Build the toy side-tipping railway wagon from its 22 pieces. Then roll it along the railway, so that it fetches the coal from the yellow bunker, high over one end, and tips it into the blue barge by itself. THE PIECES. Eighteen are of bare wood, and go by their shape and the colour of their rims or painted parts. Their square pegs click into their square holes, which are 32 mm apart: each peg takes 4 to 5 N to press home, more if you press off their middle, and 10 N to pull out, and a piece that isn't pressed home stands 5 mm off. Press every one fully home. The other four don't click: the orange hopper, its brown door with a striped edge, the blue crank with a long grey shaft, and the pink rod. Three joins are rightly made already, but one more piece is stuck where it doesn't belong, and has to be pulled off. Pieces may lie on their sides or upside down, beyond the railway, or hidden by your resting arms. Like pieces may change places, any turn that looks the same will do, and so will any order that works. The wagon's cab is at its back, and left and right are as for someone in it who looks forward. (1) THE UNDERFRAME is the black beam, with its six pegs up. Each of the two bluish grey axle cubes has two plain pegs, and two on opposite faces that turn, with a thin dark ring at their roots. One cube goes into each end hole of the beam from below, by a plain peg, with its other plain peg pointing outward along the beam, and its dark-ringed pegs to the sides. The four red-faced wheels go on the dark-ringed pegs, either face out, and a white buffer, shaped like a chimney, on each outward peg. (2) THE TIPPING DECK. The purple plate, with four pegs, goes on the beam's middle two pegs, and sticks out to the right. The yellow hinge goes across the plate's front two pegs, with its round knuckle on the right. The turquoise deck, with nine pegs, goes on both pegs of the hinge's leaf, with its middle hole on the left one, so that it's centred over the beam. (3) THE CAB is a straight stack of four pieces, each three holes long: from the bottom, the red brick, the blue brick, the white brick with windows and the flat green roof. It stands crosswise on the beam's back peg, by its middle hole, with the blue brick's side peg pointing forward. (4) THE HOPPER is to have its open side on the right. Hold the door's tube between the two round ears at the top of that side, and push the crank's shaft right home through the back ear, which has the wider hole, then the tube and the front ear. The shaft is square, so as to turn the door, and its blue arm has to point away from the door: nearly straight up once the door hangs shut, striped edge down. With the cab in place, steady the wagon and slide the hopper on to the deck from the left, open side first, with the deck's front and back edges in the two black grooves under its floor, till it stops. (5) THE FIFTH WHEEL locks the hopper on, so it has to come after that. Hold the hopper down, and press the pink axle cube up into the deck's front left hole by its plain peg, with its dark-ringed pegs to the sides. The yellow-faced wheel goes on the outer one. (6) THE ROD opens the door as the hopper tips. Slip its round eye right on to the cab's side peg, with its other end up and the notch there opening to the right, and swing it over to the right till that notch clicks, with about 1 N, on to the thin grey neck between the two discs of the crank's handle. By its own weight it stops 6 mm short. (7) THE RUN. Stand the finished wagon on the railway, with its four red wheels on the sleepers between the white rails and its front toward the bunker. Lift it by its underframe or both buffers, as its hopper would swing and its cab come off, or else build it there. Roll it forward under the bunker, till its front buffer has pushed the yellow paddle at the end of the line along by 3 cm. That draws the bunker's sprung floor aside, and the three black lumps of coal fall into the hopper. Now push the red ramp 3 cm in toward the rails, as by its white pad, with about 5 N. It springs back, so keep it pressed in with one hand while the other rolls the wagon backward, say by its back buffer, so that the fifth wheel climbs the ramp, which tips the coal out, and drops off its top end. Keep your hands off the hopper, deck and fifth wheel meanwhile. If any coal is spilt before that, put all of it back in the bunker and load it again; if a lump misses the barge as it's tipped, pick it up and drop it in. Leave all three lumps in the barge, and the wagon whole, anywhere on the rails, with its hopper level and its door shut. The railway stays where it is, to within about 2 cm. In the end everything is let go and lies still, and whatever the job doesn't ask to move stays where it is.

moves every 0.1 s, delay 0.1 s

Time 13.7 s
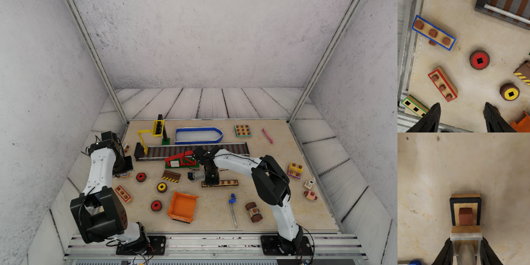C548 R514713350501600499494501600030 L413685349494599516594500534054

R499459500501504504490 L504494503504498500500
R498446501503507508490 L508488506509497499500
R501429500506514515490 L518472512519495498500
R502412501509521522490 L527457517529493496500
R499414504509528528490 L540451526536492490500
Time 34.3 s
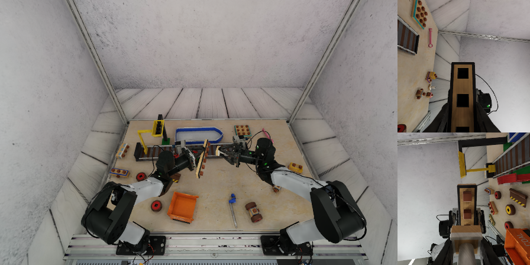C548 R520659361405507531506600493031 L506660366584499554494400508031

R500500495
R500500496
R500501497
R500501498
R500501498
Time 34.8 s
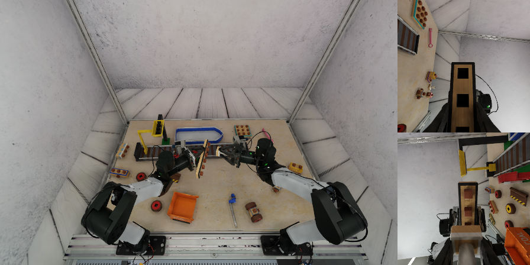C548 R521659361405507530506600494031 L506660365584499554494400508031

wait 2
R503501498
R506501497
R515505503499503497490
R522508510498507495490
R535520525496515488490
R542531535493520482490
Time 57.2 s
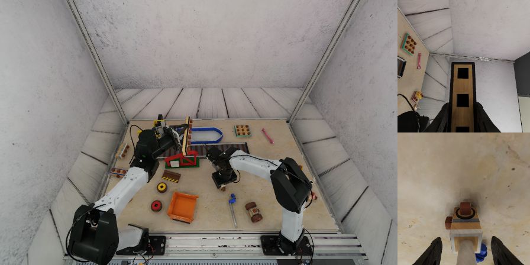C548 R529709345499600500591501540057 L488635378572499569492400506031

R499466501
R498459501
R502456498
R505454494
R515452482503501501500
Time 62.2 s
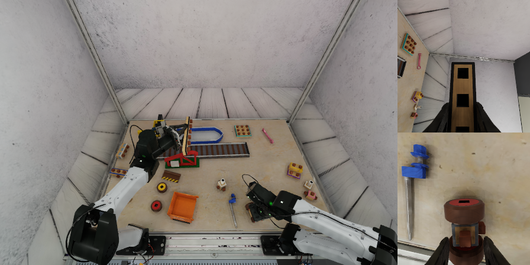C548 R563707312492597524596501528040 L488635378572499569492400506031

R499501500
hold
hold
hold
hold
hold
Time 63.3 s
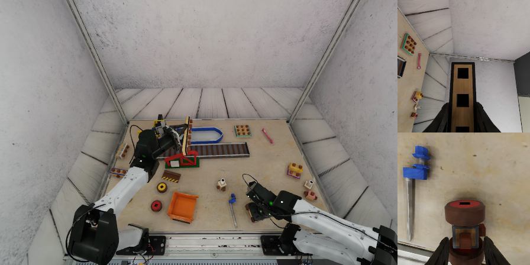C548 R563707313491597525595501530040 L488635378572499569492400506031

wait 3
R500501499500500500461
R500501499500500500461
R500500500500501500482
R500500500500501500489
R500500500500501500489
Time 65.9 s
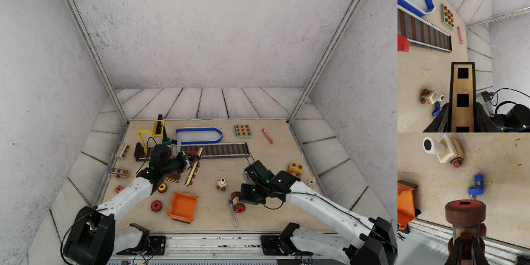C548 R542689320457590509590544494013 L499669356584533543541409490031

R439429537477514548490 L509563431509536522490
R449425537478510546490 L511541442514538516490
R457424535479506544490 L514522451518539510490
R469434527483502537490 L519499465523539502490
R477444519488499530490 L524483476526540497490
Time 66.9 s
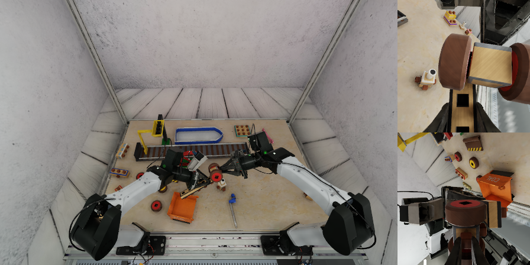C548 R521661338410543496540579453013 L511675334591541496521444420031

R497489504502499503490 L506495485503512495490
R498489504502499503490 L505498488500508497490
R498489503502499503490 L504500490498507498490
R498489503502499503490 L504500490497506499490
R498489503502499503490 L504501491497505499490
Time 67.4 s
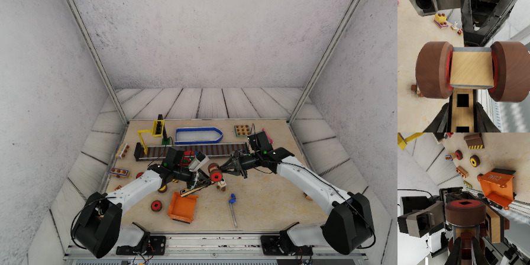C548 R520661338410543495540579453013 L512673333592538491513449415031

R498489503502499503490 L504501492497505499490
R498489503502499503490 L504501492497504499490
R498490503502499503490 L504501492497504499490
R498491502502499502490 L503502492496504499490
R499494500 L503502492496504499490
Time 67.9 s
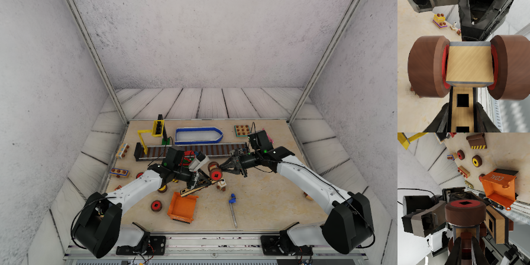C548 R520659339409542496539580453013 L512673333592538490512449415031

R499496500 L504502492496504499490
R499498499 L503502492496504499490
R499498499 L503502492496504499490
R499498499 L503502492496504500490
R499498499 L503502493497504500490
R499498499 L503502493497504500490
R499498499 L503503492496504500490
R499498499 L503504492496503500490
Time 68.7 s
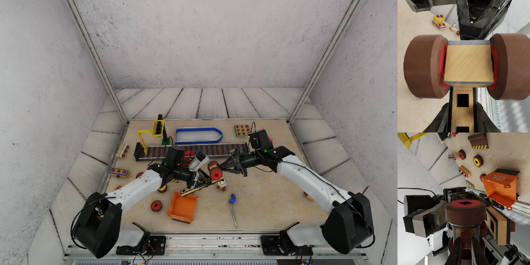C548 R520659339409541496538580454013 L512673333592537490511450414031

R500498500 L503504492495503500490
L503504492495504500490
L503504492495503500490
L503504492495503500490
L503504492495503500490
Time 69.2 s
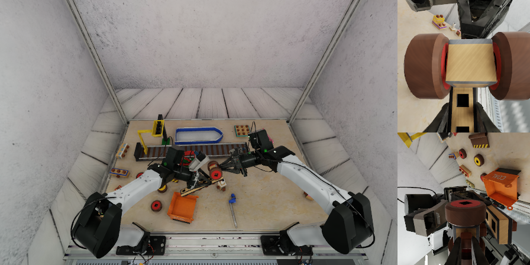C548 R520658339409541496538580454013 L512672332592537490511450414031

L503504492495503500490
R501502499501499500490 L503504492495503500490
R503505498502499501490 L502504493496503500490
R503506498 L501504495496502500490
R505509498502499501490 L500503497497501500490
R506511497503498500490 L500503497
R505510497502498500490 L500503497
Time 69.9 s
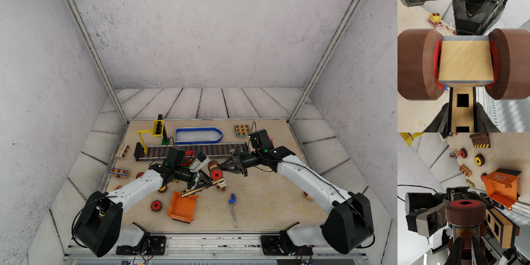C548 R520659339408540495538581456013 L513673331592536487509448415031

R504508496 L500503498
R503508496 L500503498
R503508496 L500503498
R503508496 L500503498
R502509496 L500503498
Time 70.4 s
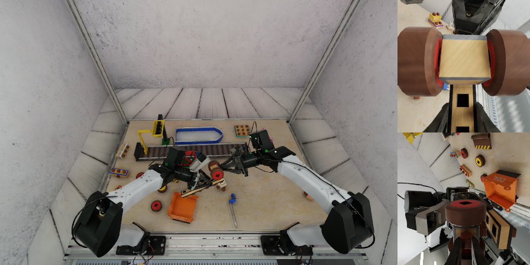C548 R521659340408539495538583459013 L513673331592536487509448415031

R502508496 L500503498
R502509496 L500503498
R502508496 L499503499
R502509496 L499503499
R502509496 L499503499
R502509496 L499503499
R502509496 L499503499
R502508496 L499503499
R502506497 L499502500
R501502498
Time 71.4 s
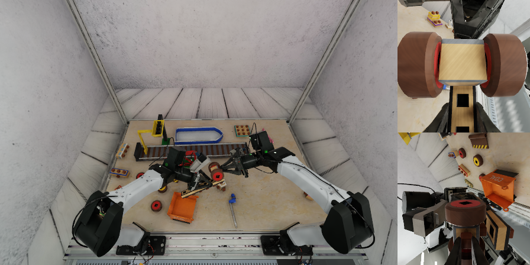C548 R521660339408540495538582458013 L513673331592536486508447416031

R501501498
R501501499
R501501499
R501501499
R501501499
R501501498
R501501498
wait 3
R502501499498502500490
R503501498496504500490
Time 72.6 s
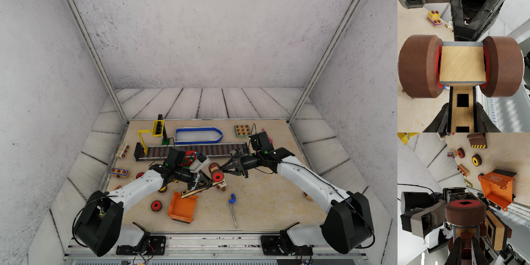C548 R521661339409540494539582457013 L513673330592536486508446416031

R503500499496504500490
R501498501498503500490
R500498502
R500499502
R500499502
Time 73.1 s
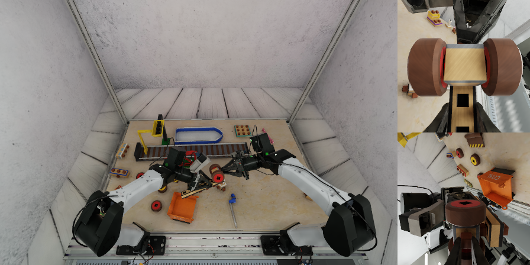C548 R522662338409540495538580454013 L513674330592536486508446416031

R500499502
R500499502
R500499502
R500499502
R500499502
R500499502
hold
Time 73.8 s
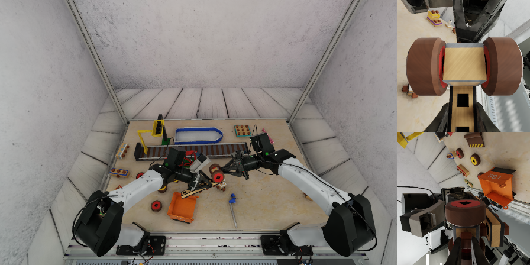C548 R522662338408540495537580453013 L513674330592536486508446416031

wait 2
R501500502
R501501502
R502503500
R503505499
R503505499
R502503500
R501502500
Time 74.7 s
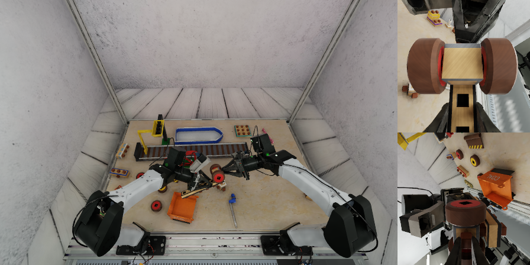C548 R523662338408540496537580453013 L513674330592536486508446416031

R501502500
R501502500
R501502500
R501502500
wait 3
R501503498499500500490
R501505496 L500499501
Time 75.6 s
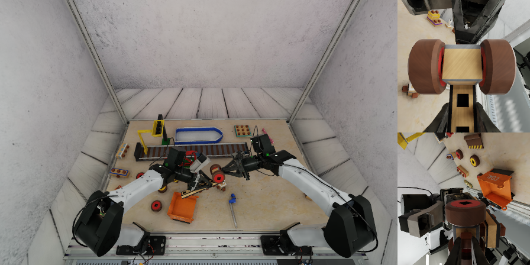C548 R523663338408540496537580453013 L513674330592536486508446416031

R503511494496501497490 L501493504503500498490
R504515492493501495490 L502487508506499496490
R507526487487502491490 L503478512510499493490
R511536482483502488490 L503469517515499491490
R514545476479502484490 L503458520519498488490
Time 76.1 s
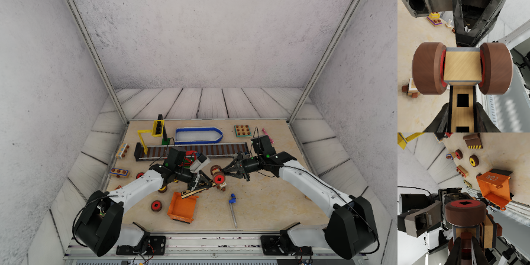C548 R523664337408540496537580453013 L513674330592536486508446416031

R517552472476502482490 L503448524523498485490
R517551472476503481490 L504449524523498485490
R518552471475503481490 L504449524523498486490
R518552471473503481490 L504448525524498485490
R518552471472504480490 L503447527525497485490
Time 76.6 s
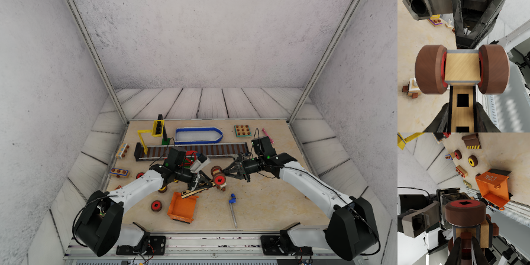C548 R524664337408540496537580453013 L513674330592537486508447416031

R517551472473503481490 L503447526524498485490
R516550472474503482490 L503447526524498485490
R511536482481502487490 L503462518517499489490
R506522490489501492490 L502478511509499493490
R502508496495500497490 L501490504503500497490
R497495502501499501490 L500503498497500501490
R497496502 L500502498
R498497501 L500502498
R498497501 L499502499
R498497501 L499501499
R498497501
R498497501 L500502498
R498497501 L500502498
R498498501 L499502499
R498498501 L499502499
R498498501 L499502499
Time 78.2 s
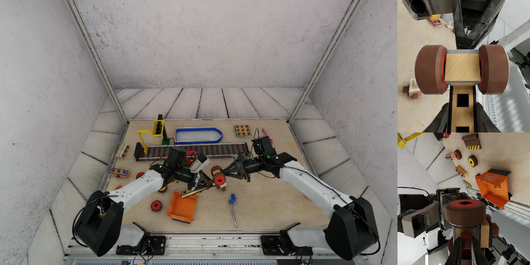C548 R524664337409540496537580454013 L513674330592537486508447415031

R499498501 L499502498
R499498501 L499502498
R499498501 L499502498
R498498501 L499502498
R498498501 L499502498
R499498501 L499502498
R499498502 L499502498
R499498501 L499502498
R499498501 L499502498
R499498501 L499502499
R499498501 L499502499
R499498501 L500502499
R499498502
R499498502 L500502499
R499498502 L499502500
R499498501501500501524
R499498501501500501524
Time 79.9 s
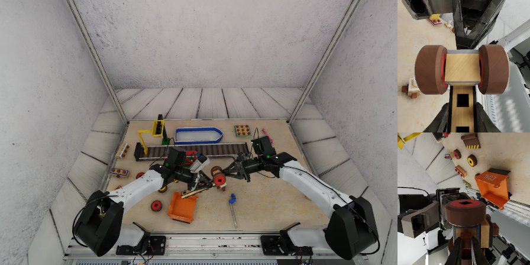C548 R524664336409540495538580453014 L513674330592537486508446416031

R499498501501500501519
L501499502
L502498503503500498490
L502497503503500498490
L502497503503500498490
L502497503503500498490
L502497503503500498490
L502498503503500498490
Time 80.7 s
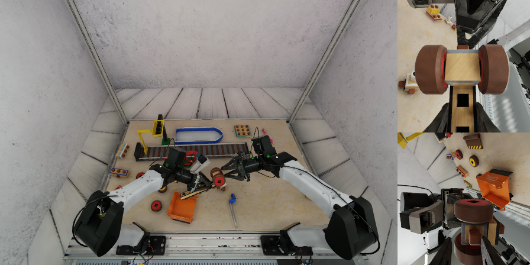C548 R523664337408540496537581454035 L513675329591538484509443418031

L502498503503500498490
R500502499 L501499502503500499490
R500502498
R500502498
R501502498
R501502498
R501502498
R501502498
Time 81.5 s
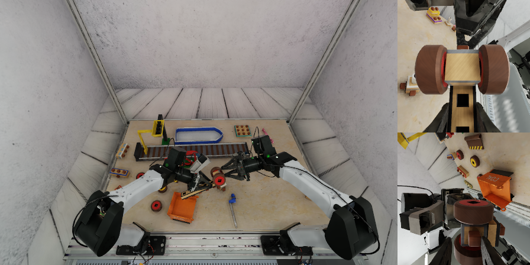C548 R523663337408539497537581455035 L513674330592537485509444417031

R501502498
R501502498
R500502498
R500502498
R500502498
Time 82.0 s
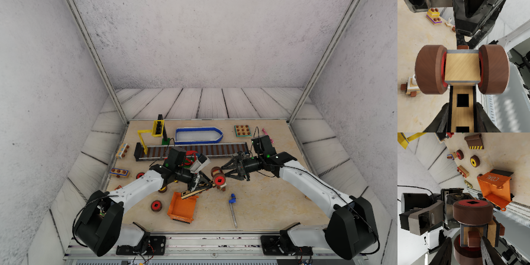C548 R523663337408539496537581455035 L513674330592537485509445417031

R501502498
R501502498
R501502499
R501502498
R501502498
R500502498
R500502498
R501502498
R504501499499500500523
R507500499499500500523
R515497499499500499513
R522494500
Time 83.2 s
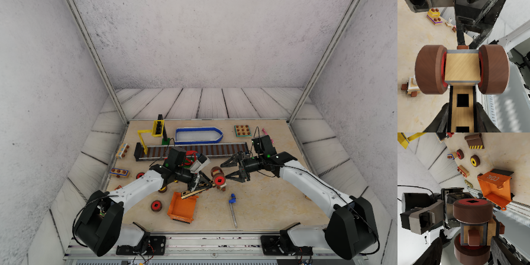C548 R524663337408539496536581454057 L513674330592537486509446417031

R531495507503503496500
R537496513508505494500
R548508523512509487500
R557518530516513480500
R568526534518515472500
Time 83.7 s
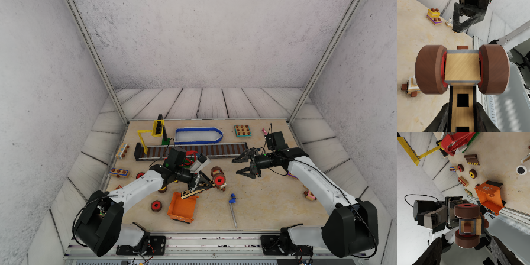C548 R538663344411544508536581455057 L513674330592537486509446417031

R576531535518517467500
R583530530516516464500
R588529526514515462500
R592527516510514460500
R594524509507513459500
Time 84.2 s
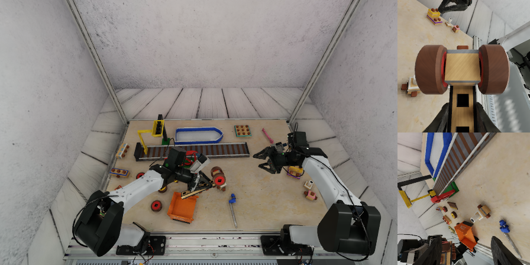C548 R568674357437568538553573457057 L513674330592537486509446417031

R596522498502511459500
R597519490499511459500
R596516479494510460500
R595514472491509461500
R590519467486507465500
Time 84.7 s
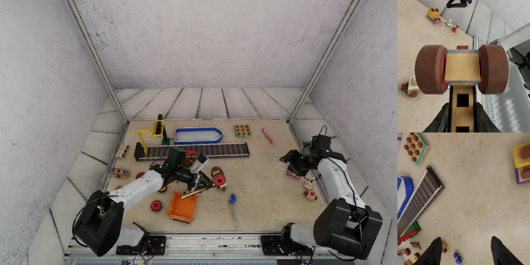C548 R604682357479586548570547447057 L513674330592537486509446417031

R586524466482506468500
R574538470478504475500
R565550476476503481500
R549552484480501487500
R537549488485500490500
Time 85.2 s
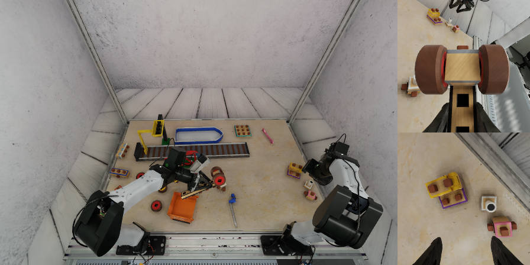C548 R632694347509595530574514434057 L513674330592537486509446417031

R524535492491499492500
R517524496494499494500
R511512497496499495500
R509507496496499496500
R506506493496500497500
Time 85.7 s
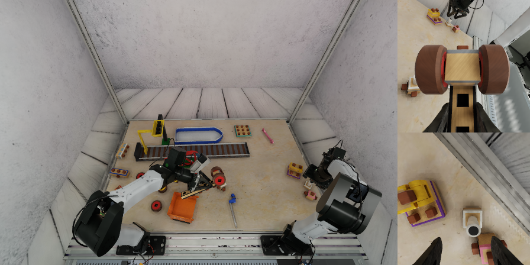C548 R638704347513596524575506434057 L513674330592537486509446417031

R505507492495500497500
R504507491495500498500
R503507491495500498500
R503506491495500498500
R503506491495501498500
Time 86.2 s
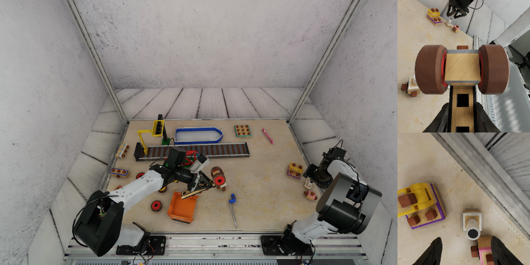C548 R639704347514596524575506434057 L513674330592537486509446417031

R503506491495501498500
R503506491495501498500
R503506491495501499500
R503506491495501499500
R503505491495501499500
R503505491495500499500
R503505491495500499500
R502505491495500499500
R502506492495500499500
R502505492495500499500
R502505492495500499500
R502506492495500499500
R502505492495500499500
R502505492495500499500
R502505492495500499500
R502506492495500499500
R502505492495500499500
R503515493495501499500
R503522493495501499500
R503526493495501499500
R504524495496501499500
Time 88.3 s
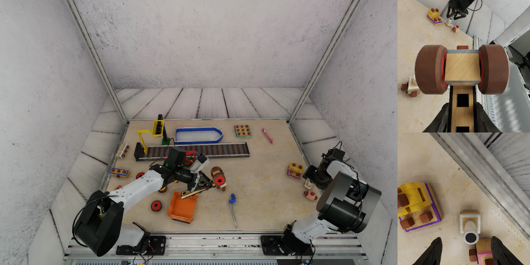C548 R639708346514596523575504434057 L513674330592537486509446417031

R505518497497500498500
R506515498498500498500
R505514497497500498500
R505512496497501498500
R504512496497501499500
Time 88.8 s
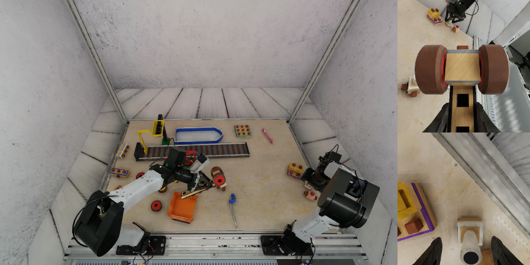C548 R640713347514596522575504434057 L513674330592537486509446417031

R503513495497500499500
R503514495497500499500
R503512495497500499500
R502509495497501499500
R502506495497501499500
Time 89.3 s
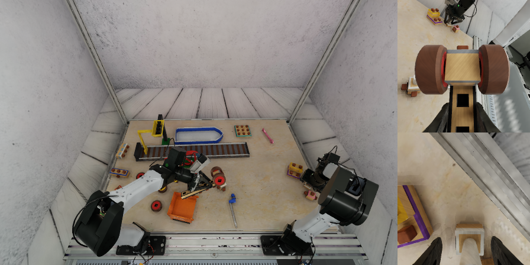C548 R640716347515596522575504434057 L513674330592537486509446417031

R502506494497501499500
R501506494496501499500
R501506493496501499500
R501506493496501500500
R501506493496501500500
R501506493496501500500
R501506494496501500500
R501505494496501500500
R501505494497501499500
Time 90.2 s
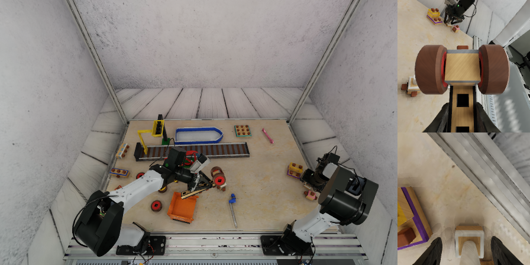C548 R640716347515596522575503434057 L513674330592537486509446417031

R501503495
R501503495
R501502495
R501502496
R501502496
